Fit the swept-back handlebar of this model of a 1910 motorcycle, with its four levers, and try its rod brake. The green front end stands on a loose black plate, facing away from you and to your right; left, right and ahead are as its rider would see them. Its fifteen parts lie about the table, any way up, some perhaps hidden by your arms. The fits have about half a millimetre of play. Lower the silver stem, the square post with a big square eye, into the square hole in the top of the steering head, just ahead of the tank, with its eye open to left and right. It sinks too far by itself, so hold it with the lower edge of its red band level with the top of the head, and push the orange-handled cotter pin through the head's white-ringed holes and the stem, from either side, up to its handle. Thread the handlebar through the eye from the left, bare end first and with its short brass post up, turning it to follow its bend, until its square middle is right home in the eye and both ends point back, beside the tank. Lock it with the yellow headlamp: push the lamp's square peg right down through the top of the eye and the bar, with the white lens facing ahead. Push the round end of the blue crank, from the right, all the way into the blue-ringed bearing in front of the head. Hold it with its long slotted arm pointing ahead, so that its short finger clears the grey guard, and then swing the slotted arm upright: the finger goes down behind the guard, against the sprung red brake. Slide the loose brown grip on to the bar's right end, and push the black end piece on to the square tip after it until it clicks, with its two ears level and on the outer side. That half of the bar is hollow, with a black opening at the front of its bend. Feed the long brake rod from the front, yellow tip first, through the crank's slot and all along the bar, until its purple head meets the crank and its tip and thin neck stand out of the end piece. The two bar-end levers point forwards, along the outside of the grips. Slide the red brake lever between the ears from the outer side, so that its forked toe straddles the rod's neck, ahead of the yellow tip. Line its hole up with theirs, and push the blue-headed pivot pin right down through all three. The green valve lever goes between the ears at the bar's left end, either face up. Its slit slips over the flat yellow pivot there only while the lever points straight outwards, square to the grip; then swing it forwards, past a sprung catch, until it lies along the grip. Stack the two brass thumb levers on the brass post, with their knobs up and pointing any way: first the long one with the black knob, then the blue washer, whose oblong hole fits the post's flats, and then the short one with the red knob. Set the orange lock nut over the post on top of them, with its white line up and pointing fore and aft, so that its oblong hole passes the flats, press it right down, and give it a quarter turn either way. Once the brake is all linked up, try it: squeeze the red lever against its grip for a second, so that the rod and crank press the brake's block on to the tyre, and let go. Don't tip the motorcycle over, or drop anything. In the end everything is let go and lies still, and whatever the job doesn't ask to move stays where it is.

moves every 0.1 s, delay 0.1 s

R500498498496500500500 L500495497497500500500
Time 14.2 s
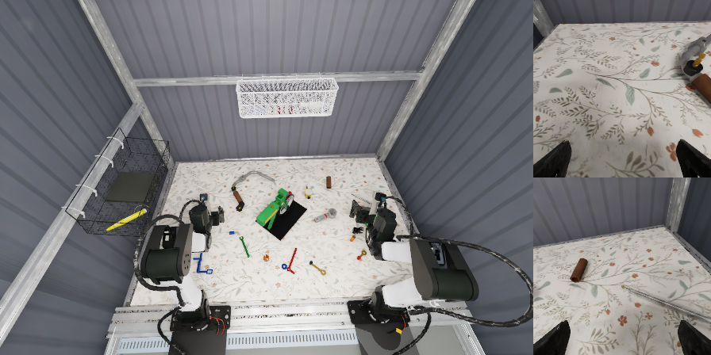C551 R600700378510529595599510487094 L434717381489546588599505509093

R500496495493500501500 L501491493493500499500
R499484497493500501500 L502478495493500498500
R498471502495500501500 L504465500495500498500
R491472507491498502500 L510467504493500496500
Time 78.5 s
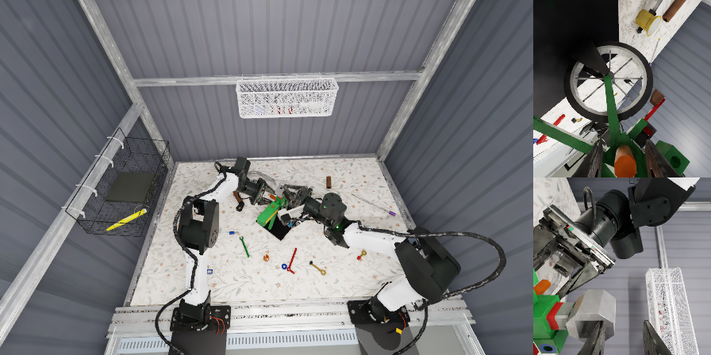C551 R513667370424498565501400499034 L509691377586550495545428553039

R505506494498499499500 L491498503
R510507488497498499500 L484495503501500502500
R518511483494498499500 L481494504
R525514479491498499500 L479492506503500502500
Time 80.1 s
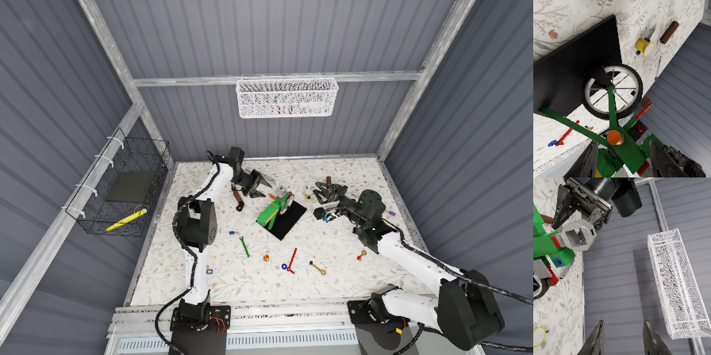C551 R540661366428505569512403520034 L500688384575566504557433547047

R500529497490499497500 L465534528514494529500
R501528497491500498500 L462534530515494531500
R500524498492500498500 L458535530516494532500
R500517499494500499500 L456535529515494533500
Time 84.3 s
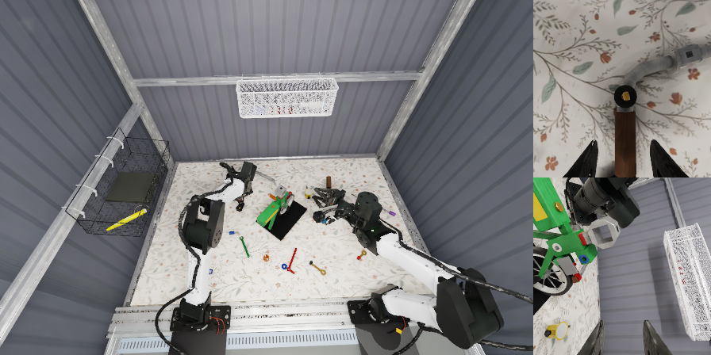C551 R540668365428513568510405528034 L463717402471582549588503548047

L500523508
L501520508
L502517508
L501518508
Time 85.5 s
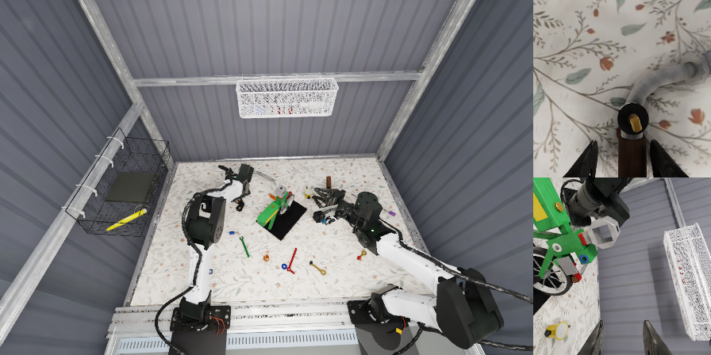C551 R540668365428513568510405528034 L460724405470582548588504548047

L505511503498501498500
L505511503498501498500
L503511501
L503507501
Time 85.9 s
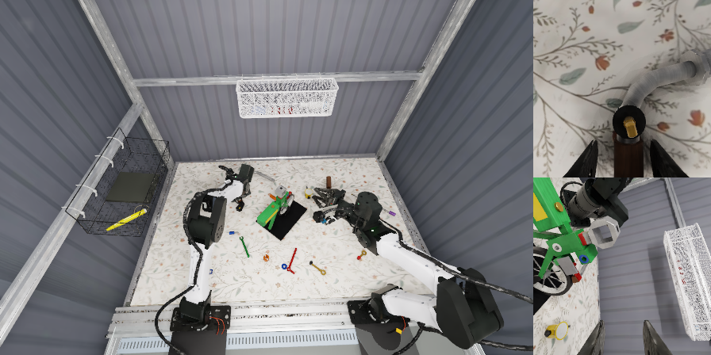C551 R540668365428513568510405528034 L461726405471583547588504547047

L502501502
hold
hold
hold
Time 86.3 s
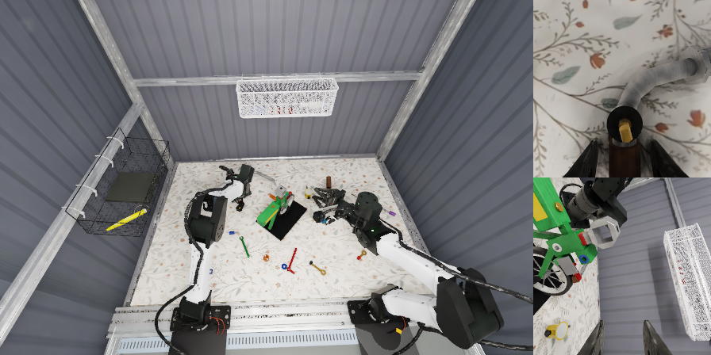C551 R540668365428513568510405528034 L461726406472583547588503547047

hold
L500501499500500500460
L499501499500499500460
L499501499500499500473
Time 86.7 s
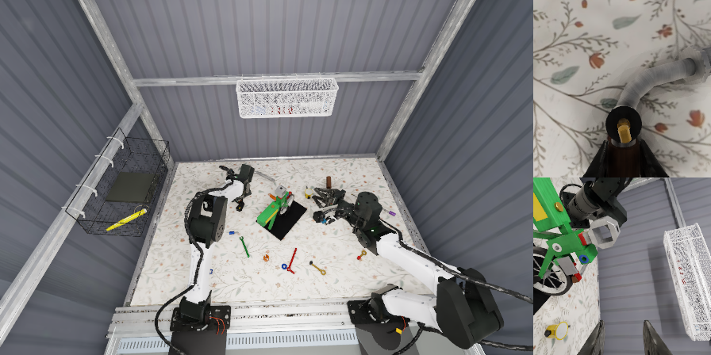C551 R540668365428513568510405528034 L461726406472583547588503547023

L499501499500499500478
L500501499500500500478
L499501499500500500478
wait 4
L499493497499500500490
L499486495498500500490
L499476493498501500490
L499467491497502500490
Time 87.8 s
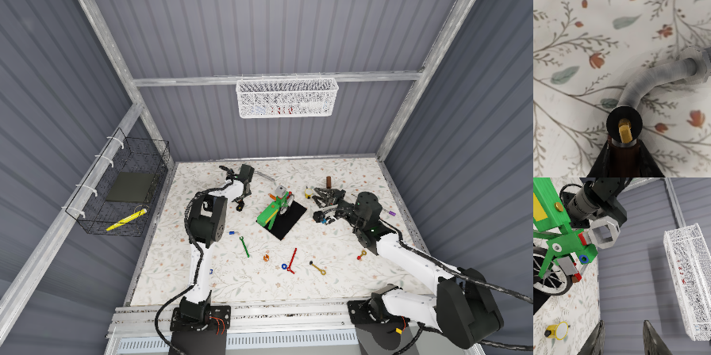C551 R540668365428513568510405528034 L461726406472584547588503547023

L497455485497503500490
L496444480498504499490
L495430475500505499490
L494420472503506498490
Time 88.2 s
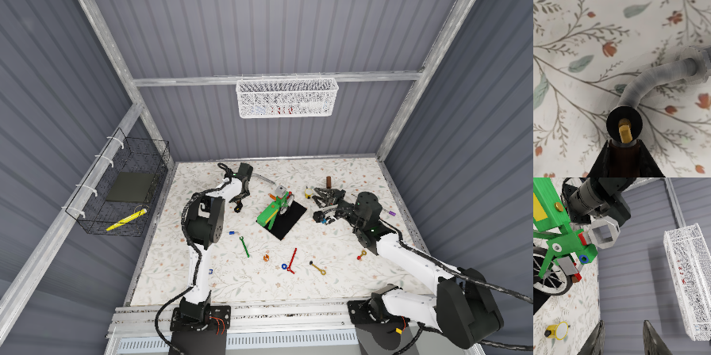C551 R540668365428513568510405528034 L460720399473587541589507544023

L493417466504506498490
L492419461504507498490
L491425455504507498490
L490431451503507498490
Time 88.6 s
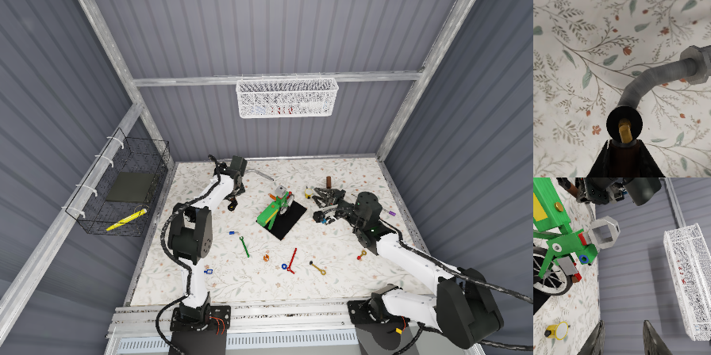C551 R540668365428513568510405528034 L457699389477587544592505540023

L490438451503506498490
L490444453503505497490
L493453457504504498490
L496460460504502498490
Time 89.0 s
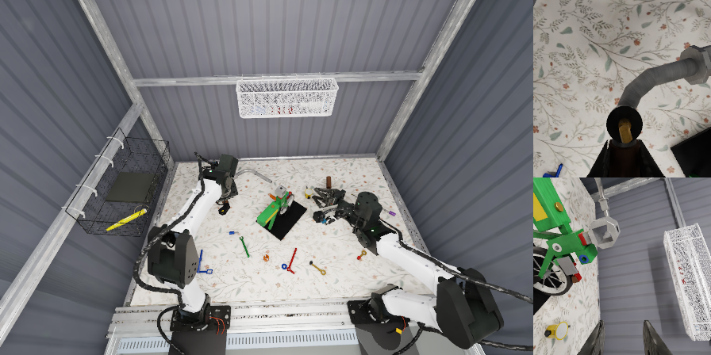C551 R540668365428513568510405528034 L454684374480587545593502536023

L501471471504502498490
L506479481504502498490
L509484489504503499490
L511486491504503499490
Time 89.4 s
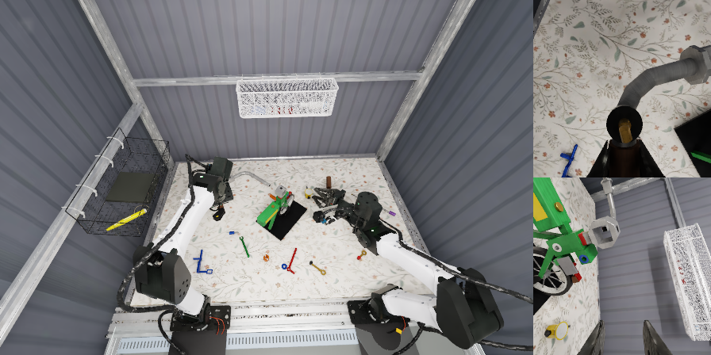C551 R540668365428513568510405528034 L453680367481587545594503534023

L511484492505502498490
L508482493506501498490
L506481495507500498490
L504481497507500498490
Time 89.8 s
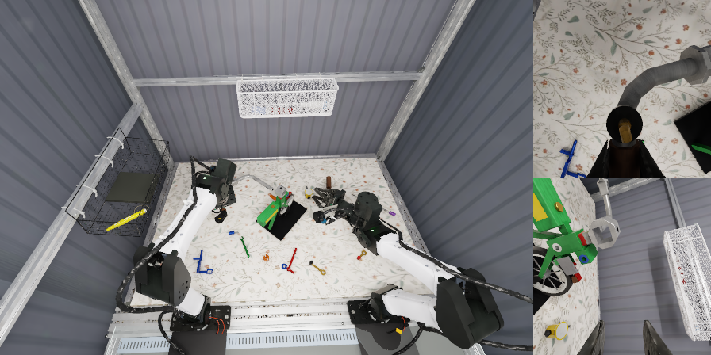C551 R540668365428513568510405528034 L455680365482588544595504532023

L503482498507499498490
L502482499507499498490
L502482499507499498490
L502483499506499498490
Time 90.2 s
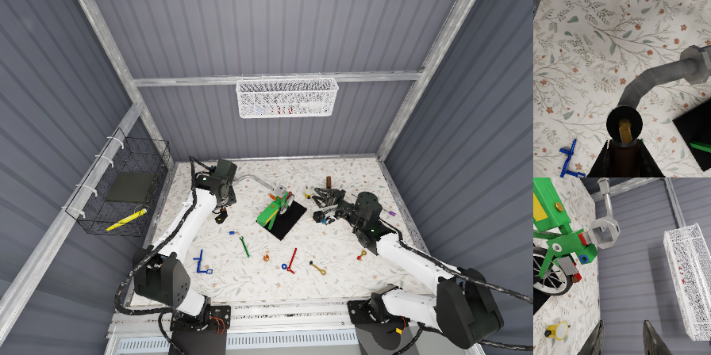C551 R540668365428513568510405528034 L456679365483587546595502532023

L501489501504499499490
L500495502
L500498503
L500498503
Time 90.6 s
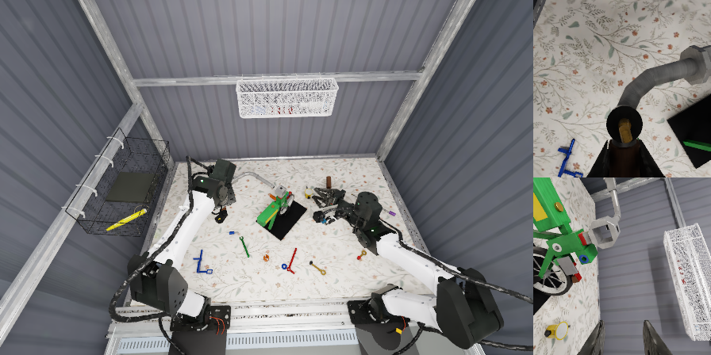C551 R540668365428513568510405528034 L456676364483586549595500533023

L500498503
L500498503
L501499503
L501500502
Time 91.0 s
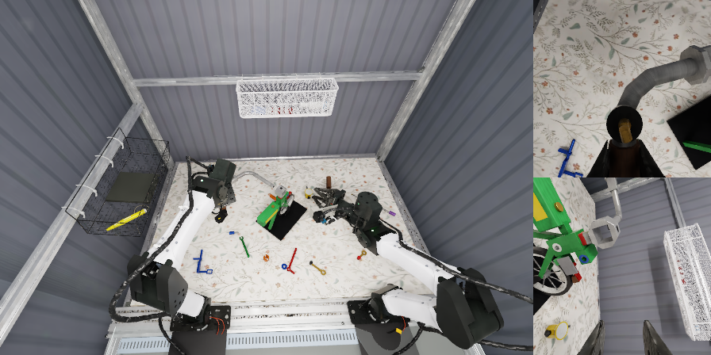C551 R540668365428513568510405528034 L456675364483585549594500533023

L501501501
L500502501
L500502501
hold
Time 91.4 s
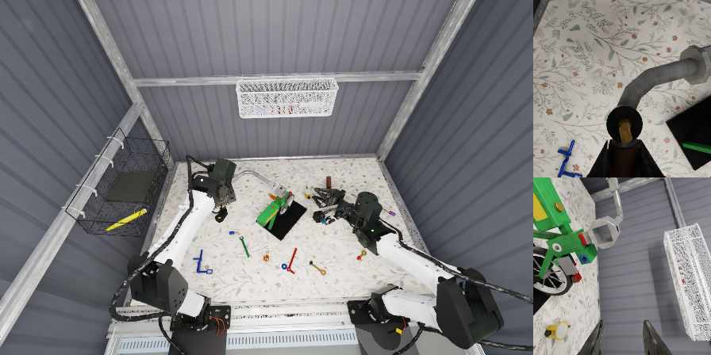C551 R540668365428513568510405528034 L456675365483585549594500533023

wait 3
L502501498
L503502496
L505502494
L505503492500499499490
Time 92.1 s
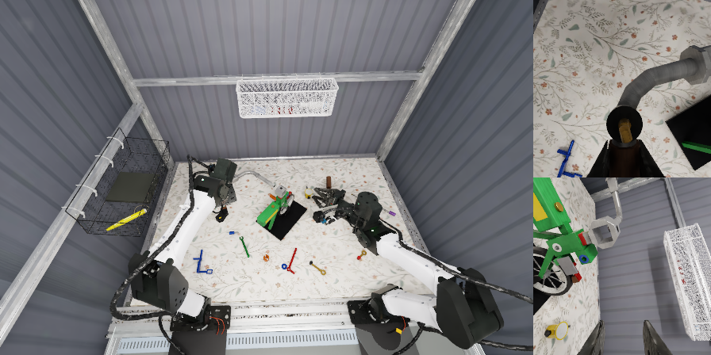C551 R540668365428513568510405528034 L457676365483585549595500532023

L505503490
L504503489
L504503487
L504503486
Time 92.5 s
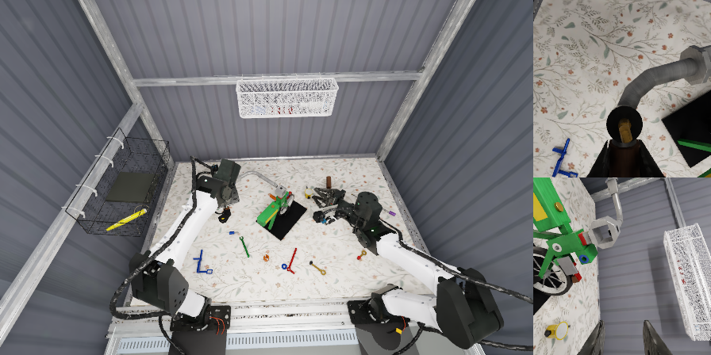C551 R540668365428513568510405528034 L460676364484585549595499532023

L501501488
L501501488
L501500488500500500490
L501501489
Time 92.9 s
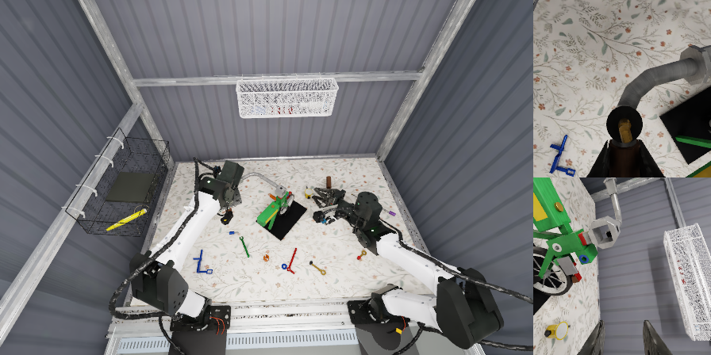C551 R540668365428513568510405528034 L462676363484585549594499533023

L500501490
L500502490
L500502491
L500502491
L500502491
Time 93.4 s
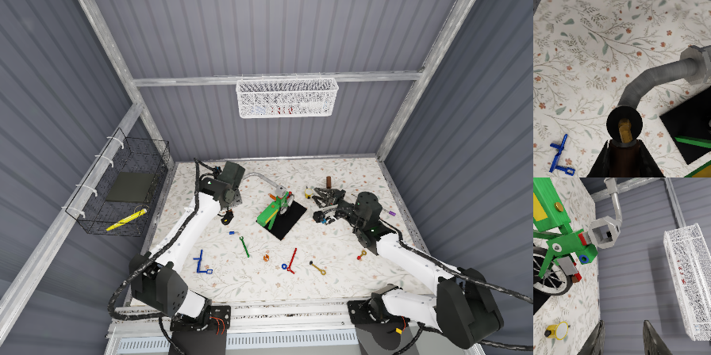C551 R540668365428513568510405528034 L461676362483585550594499533023

L500501492
L500501496
hold
hold
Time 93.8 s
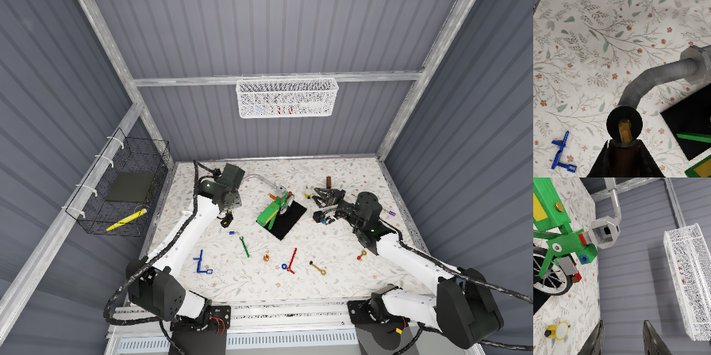C551 R540668365428513568510405528034 L462676360484585550595499533023

hold
hold
hold
hold
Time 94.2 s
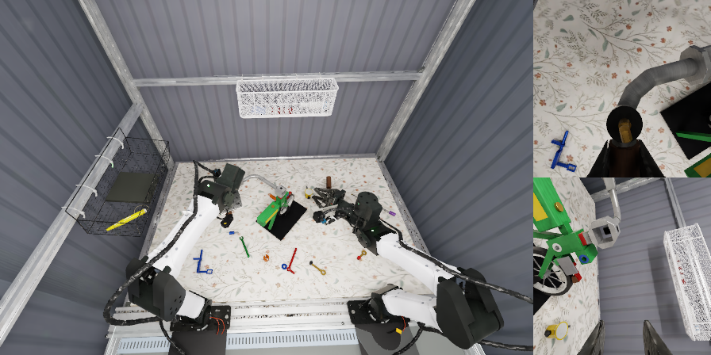C551 R540668365428513568510405528034 L462676360484585549595499532023

L505501496500499501490
L509501491500498501490
L512501487
L511500485500496501490
L509498485501495501490
L507497486502494501490
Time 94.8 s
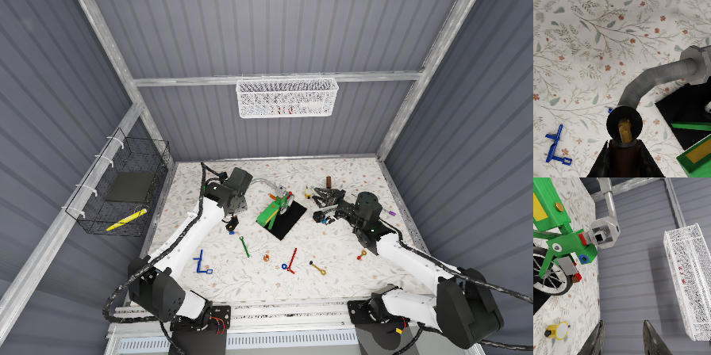C551 R540668365428513568510405528034 L468677356486586548595499530023

L506497486502495501490
L504497488502495501490
L502497490502495501490
L501496492502495502490
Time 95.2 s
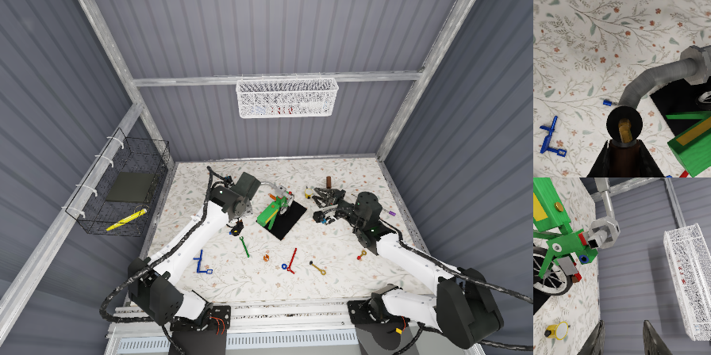C551 R540668365428513568510405528034 L472677352486586549595498530023

L500497493502496502490
L500497494502497502490
L501496495502497502490
L500496495502497502490
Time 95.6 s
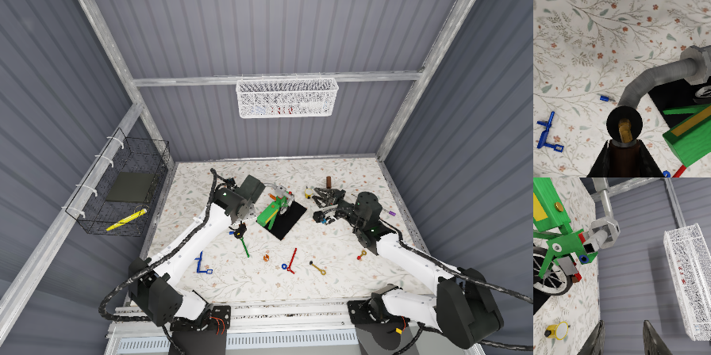C551 R540668365428513568510405528034 L475677350487586549595498530023

L498496497502497502490
L495496499502496502490
L495496500502497502490
L495496500502497502490
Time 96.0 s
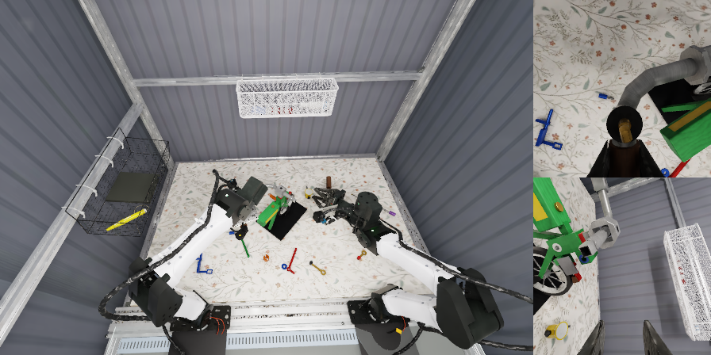C551 R540668365428513568510405528034 L476677349487586549595498530023

L495496500502497502490
L495496500502497502490
L495496500502497502490
L496496500
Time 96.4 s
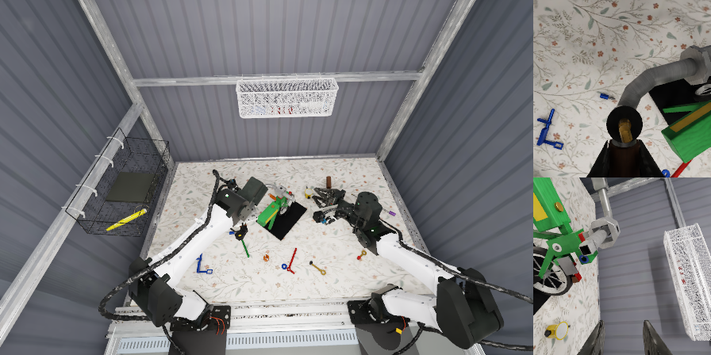C551 R540668365428513568510405528034 L475677349485586549595499531023

L498497501
L499497501
L500498501
L501498501
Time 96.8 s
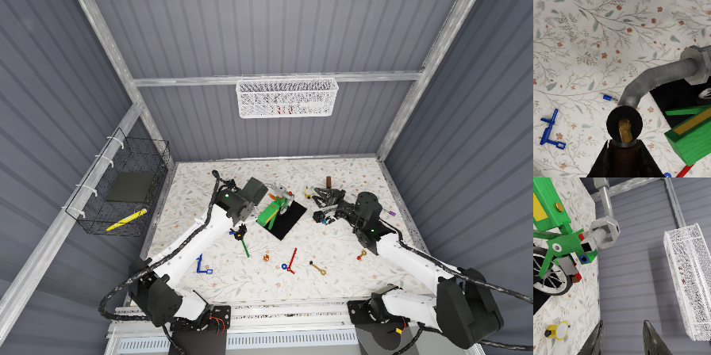C551 R540668365428513568510405528034 L474677349483585549594500533023

L501498501
L501498501
L501498501
L501498501
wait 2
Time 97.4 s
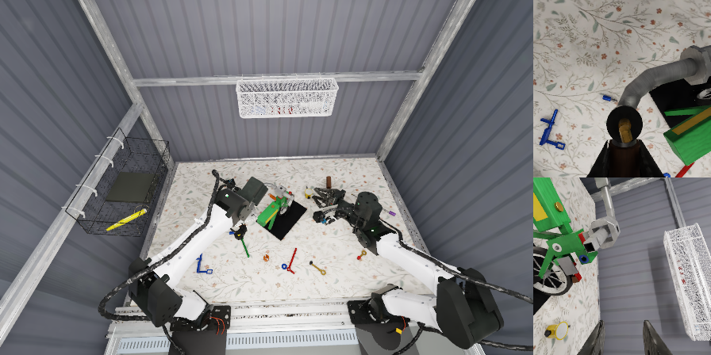C551 R540668365428513568510405528034 L474676349483585550594499533023

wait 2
L501501499
L501502499
L502502499499501499490
L503502498
L503502498
L503502497
L504502497
L504502496
L504502496
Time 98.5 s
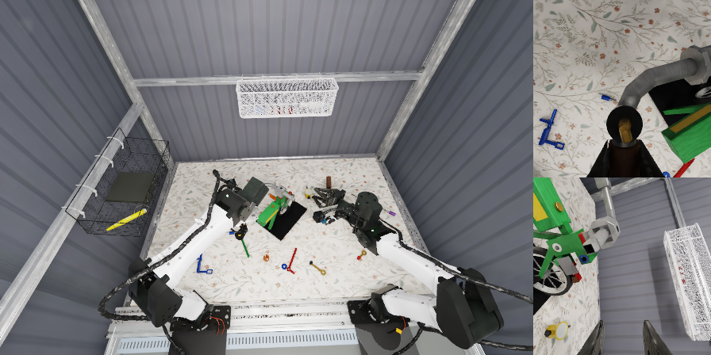C551 R540668365428513568510405528034 L475676349484585550595499532023

L503502496
L503502496
L503501496
L503501497
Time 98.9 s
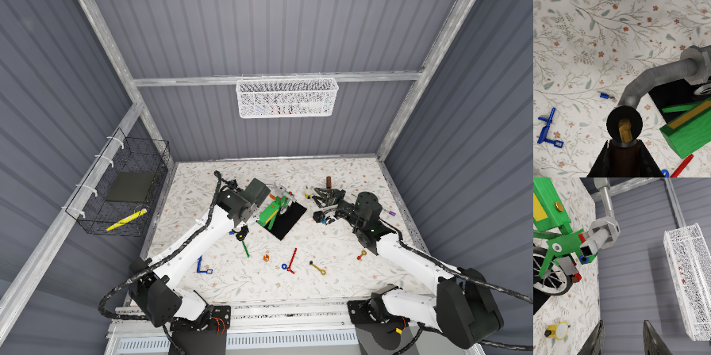C551 R540668365428513568510405528034 L476676348484585550595499531023

L503501497
L502501498
hold
hold
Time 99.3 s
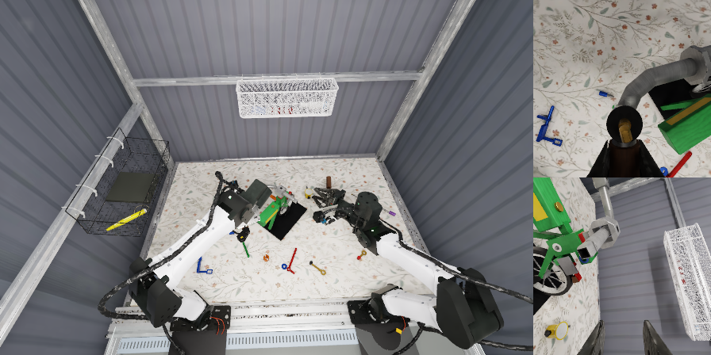C551 R540668365428513568510405528034 L477676347485585550595499531023

hold
hold
L500501498
L501501497500498500490
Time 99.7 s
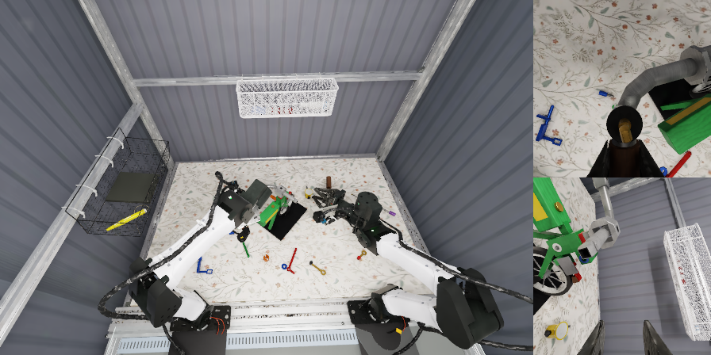C551 R540668365428513568510405528034 L477676347485585550595499532023

L504501495500499500490
L507501494500500501490
L507500495500503501490
L506500497500505501490
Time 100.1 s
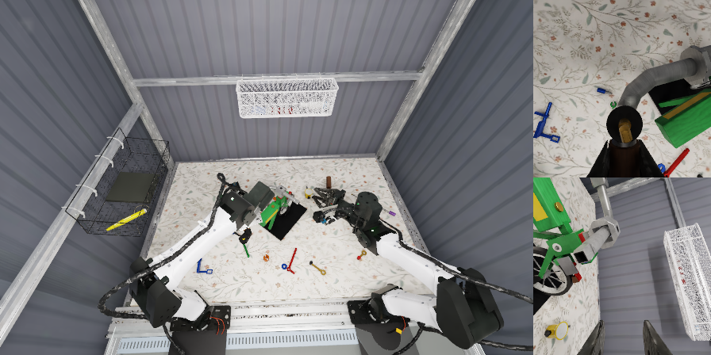C551 R540668365428513568510405528034 L479676345486586550595498531023

L502501501500506501490
L500501503500507501490
L499501505500509500490
L500501506500510500490
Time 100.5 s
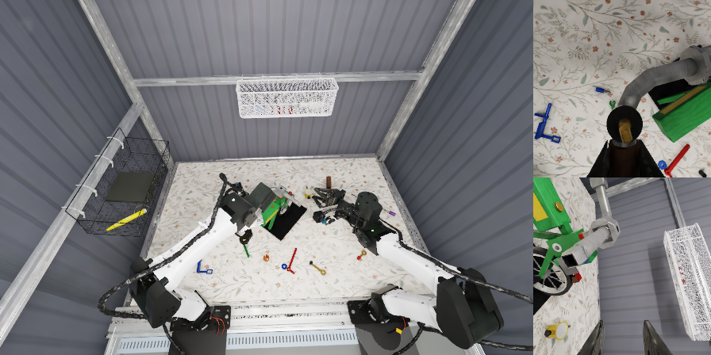C551 R540668365428513568510405528034 L480676345487585551596499527023

L499503507500510499490
L500504507500510499490
L501504507500511498490
L501504506500511499490
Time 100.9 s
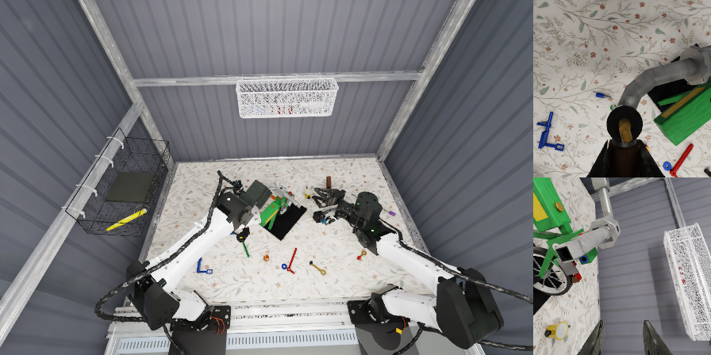C551 R540668365428513568510405528034 L478675347489585552598500520023

L502504506500512498490
L502503506499512498490
L503503506499513498490
L503503506499513498490
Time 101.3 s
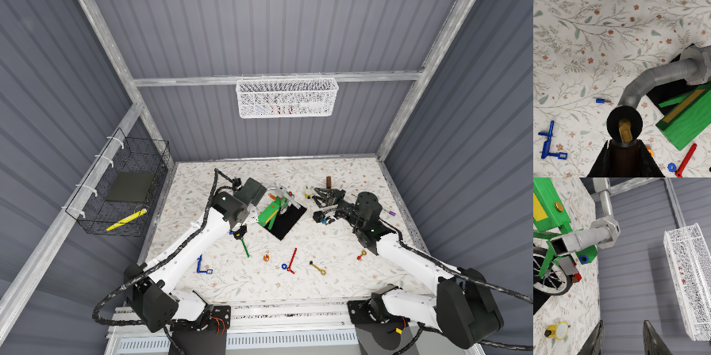C551 R540668365428513568510405528034 L477676349493585553599500514023

L503503505499512498490
L503504505500512498490
L503504504500510498490
L503504503499509498490
